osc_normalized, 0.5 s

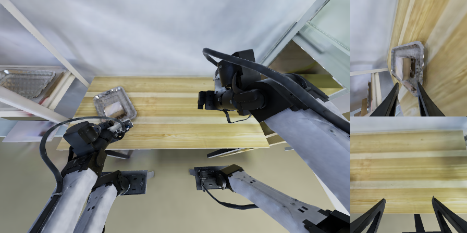R 297 -168 232, 56 -1 -83, -5 -100 -2, 91. L 273 282 102, 83 5 -56, -51 -35 -79, 33. Camera 56 3 567, 47 -5 -88, -5 -100 3

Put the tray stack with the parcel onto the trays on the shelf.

[0.002, -0.076, 0.022, -0.052, 0.000, 0.027, -1.00, 0.000, -0.004, 0.002, -0.006, -0.006, -0.004, 0.26]
